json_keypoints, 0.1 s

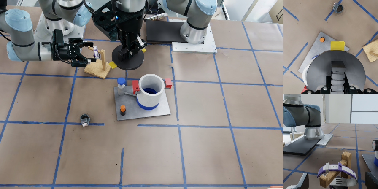R 263 -146 126, -23 95 -21, 97 24 0, 88. L 432 -2 329, 0 0 -100, -77 -64 0, 21. Camera 861 -7 811, -49 8 -87, 1 100 9
{"right": {"points": [290.8, -259.7, 150.5, 210.7, -158.3, 125.5, 315.9, -132.8, 125.8]}, "left": {"points": [432.2, -2.4, 448.8, 416.4, -15.2, 328.7, 447.9, 11.2, 328.8]}}

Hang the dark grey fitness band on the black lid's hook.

{"right": {"points": [304.6, -309.1, 160.1, 224.0, -208.1, 134.8, 329.5, -182.2, 135.2]}, "left": {"points": [432.3, -2.4, 448.8, 424.6, -8.5, 328.7, 439.9, 4.3, 328.8]}}
